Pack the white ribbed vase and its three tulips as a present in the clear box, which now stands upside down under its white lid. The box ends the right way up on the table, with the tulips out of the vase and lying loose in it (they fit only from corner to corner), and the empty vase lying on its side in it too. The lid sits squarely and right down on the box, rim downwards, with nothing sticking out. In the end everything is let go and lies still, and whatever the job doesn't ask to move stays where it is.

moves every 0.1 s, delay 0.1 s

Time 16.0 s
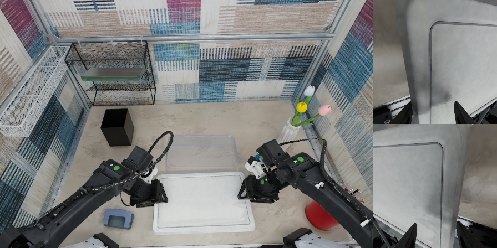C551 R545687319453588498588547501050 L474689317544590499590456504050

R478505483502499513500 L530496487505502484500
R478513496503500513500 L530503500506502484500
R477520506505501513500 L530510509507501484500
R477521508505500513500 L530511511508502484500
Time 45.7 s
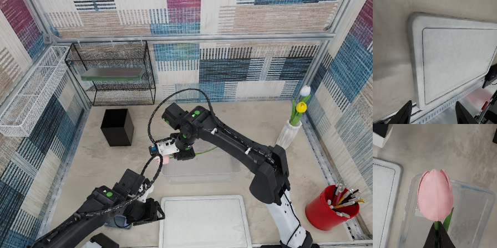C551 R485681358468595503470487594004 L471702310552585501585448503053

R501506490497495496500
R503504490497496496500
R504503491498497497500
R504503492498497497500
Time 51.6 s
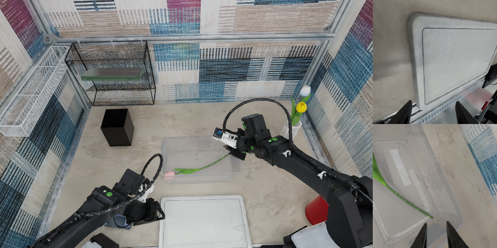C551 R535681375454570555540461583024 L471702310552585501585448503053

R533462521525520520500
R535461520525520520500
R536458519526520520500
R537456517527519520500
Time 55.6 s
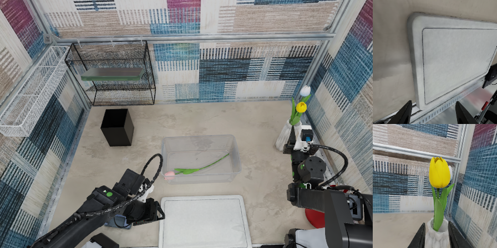C551 R598659377514480597597485482028 L471702310552585501585448503053

R499503501
R499502501
R500502501
R500502501
R500502501
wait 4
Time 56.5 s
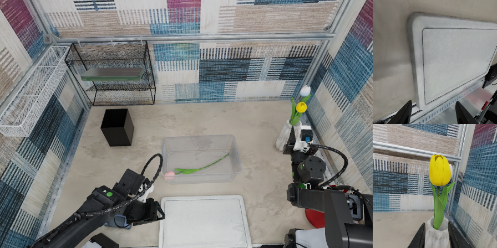C551 R598660377514480597597485482028 L471702310552585501585448503053

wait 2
R501496509500500502500
R502491518500500504500
R504489526500500505500
R504491529499499504500
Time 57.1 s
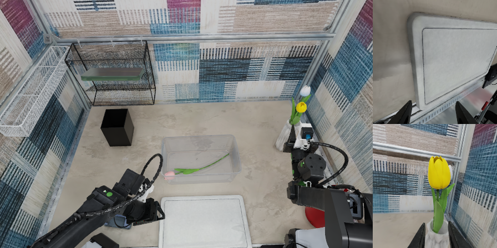C551 R599657381515479597597487482028 L471702310552585501585448503053

R503497527498499503500
R502500525498499503500
R502500521
R501499518
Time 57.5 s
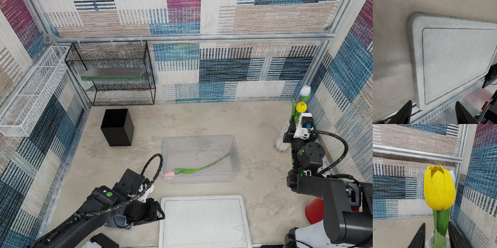C551 R600656388516481597598488482028 L471702310552585501585448503053

R500499512500499501495
R500499507500499501495
R499499505500499501492
R499499504500499501492
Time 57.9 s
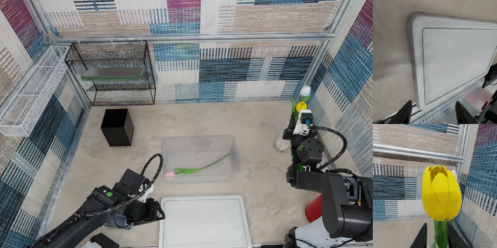C551 R600656390516482597598488482023 L471702310552585501585448503053

R499499504501499501492
R499498503501499501492
R499498503501499501493
R499497501501499501495
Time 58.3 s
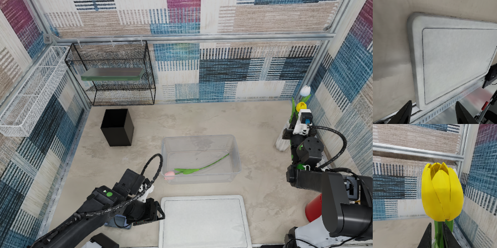C551 R600656391516482597598489482011 L471702310552585501585448503053

R499498501501499500495
R499499501500500500495
R499500500500500500496
hold
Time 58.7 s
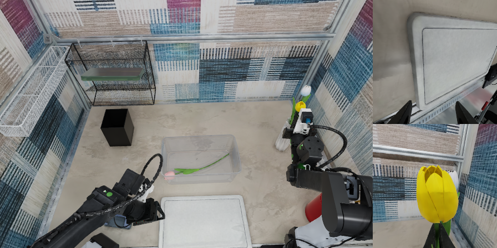C551 R600656391516482597598489482003 L471702310552585501585448503053

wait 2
R499500500500500500506
R499489500
R498479500
R498465499499499501500
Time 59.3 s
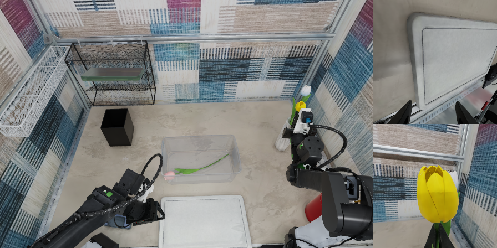C551 R600655392516483597598489482002 L471702310552585501585448503053

R498453497
R499444496
R499444497496500502500
R499446499493500502500
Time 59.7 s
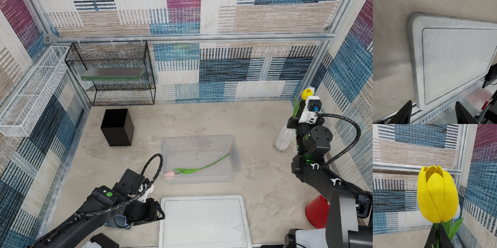C551 R600638391515478596598490482002 L471702310552585501585448503053

R498447499492500502500
R497455499490500503500
R496462499489500505500
R491479499486501508500
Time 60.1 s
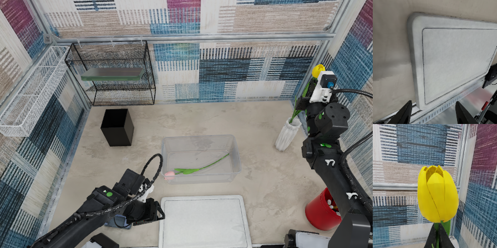C551 R599615391514478597598491483002 L471702310552585501585448503053

R487493498485502512500
R480516498481503516500
R478530496479504519500
R478538494478505520500
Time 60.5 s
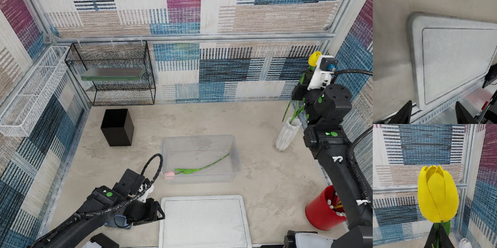C551 R589611392513494599599503487002 L471702310552585501585448503053

R479540493478507520500
R480541492478508520500
R480542492477508519500
R491533493482508513500
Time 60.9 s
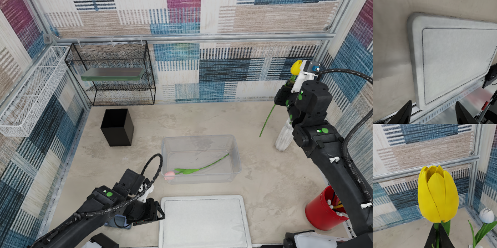C551 R578621391513517598597519484002 L471702310552585501585448503053

R492534493482508513500
R489535492481508513500
R491526493486507511500
R488530493484507511500
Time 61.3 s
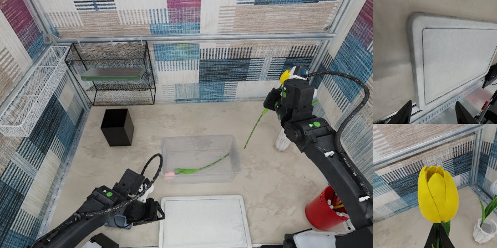C551 R572630390513535593593528477002 L471702310552585501585448503053

R487535492482508512500
R490526494486506509500
R488530494485507510500
R488534493483508511500
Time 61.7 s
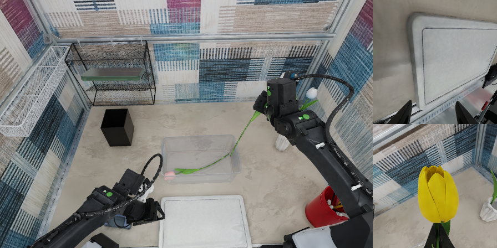C551 R566638390512548587589533470003 L471702310552585501585448503053

R490525494486507509500
R488530493485507510500
R486533492483508511500
R487526493486506509500
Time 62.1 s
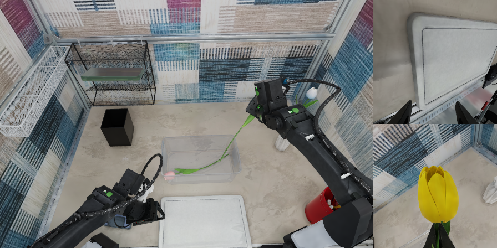C551 R561647389511562578583538458003 L471702310552585501585448503053

R483531494484507510500
R482535492482508511500
R485529493485507509500
R483533492484507509500
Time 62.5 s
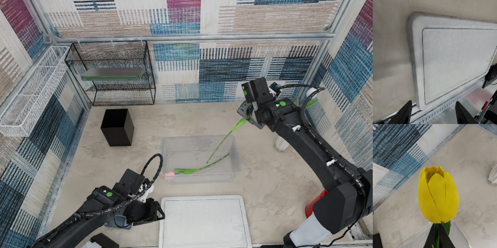C551 R554656389508573568576540448003 L471702310552585501585448503053

R482535490483508509500
R482530492484507508500
R480533491484507508500
R479535489483508507500
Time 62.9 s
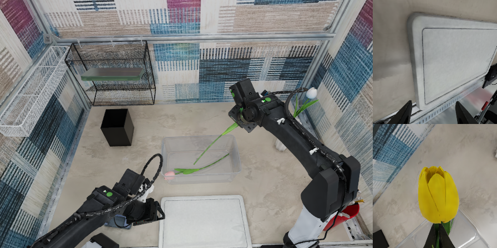C551 R548664389505581558569539439003 L471702310552585501585448503053

R478535488483508507500
R486525490487506505500
R490522489489505503500
R492518489490505502500
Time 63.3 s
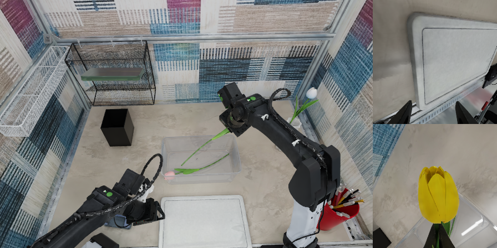C551 R540674387502589546562535430003 L471702310552585501585448503053

R490517491491504502500
R491519491491503501500
R494517491492503500500
R497514491493502500500
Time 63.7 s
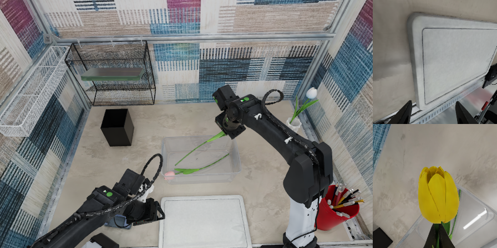C551 R536678386500591541559533426003 L471702310552585501585448503053

R497511492494502500500
R498510493494502499500
R498511493493502499500
R498512493493501499500
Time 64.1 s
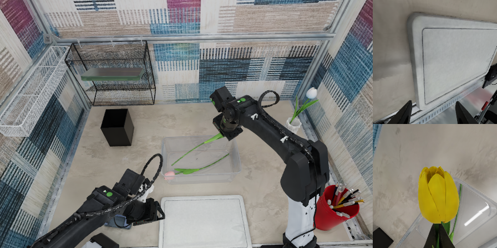C551 R534680386499592539556533424003 L471702310552585501585448503053

R501511492494501498500
R503508492495500498500
R504506493496500497500
R504506493496500497500
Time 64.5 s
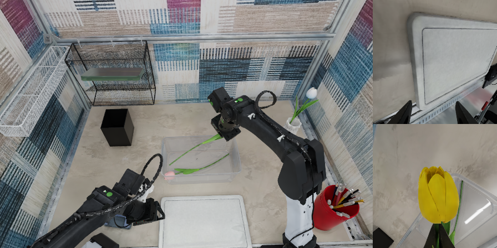C551 R532681386498593537555532423003 L471702310552585501585448503053

R505506493496500497500
R505506493496500497500
R505505494496500497500
R504504496497500498500
